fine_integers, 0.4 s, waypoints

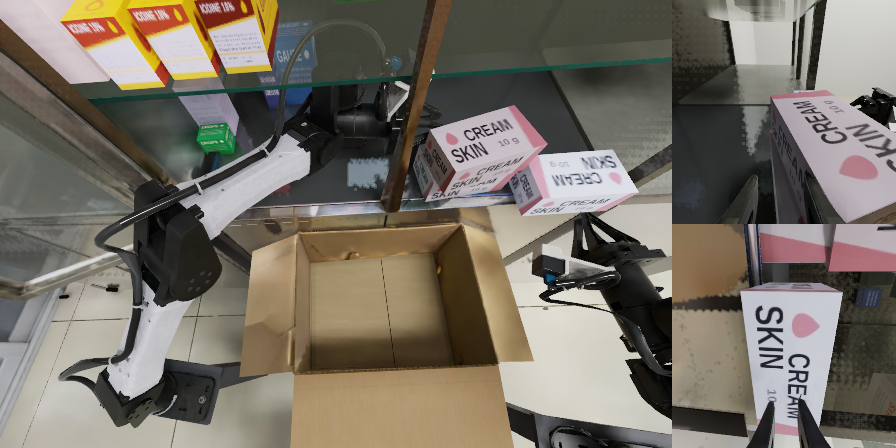R 362 -335 161, 98 18 -9, 9 2 100, 15. L 491 -71 246, 12 -99 -9, -99 -12 2, 30. Camera 120 35 600, 41 11 -90, 12 -99 -7
36197,-33464,16087,11798,14155,12837,1488,49078,-7131,24612,13702,-11982,12360,3048

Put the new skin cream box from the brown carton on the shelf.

40606,-32818,16877,11739,13878,12951,1377,48034,-7671,24459,13330,-12210,12041,2992
